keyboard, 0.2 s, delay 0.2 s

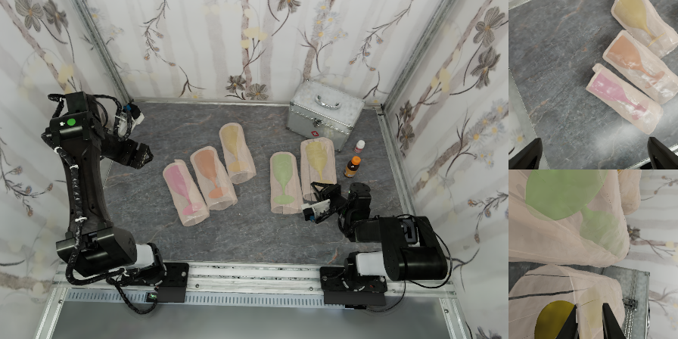R 222 872 471, -55 38 74, -22 -92 32, 19. L -321 661 466, 22 87 44, 90 -1 -43, 94. Camera 951, 1 85 53, 100 -1 0

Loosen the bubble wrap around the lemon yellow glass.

R> d1 f4 s3 k3 l2 z43
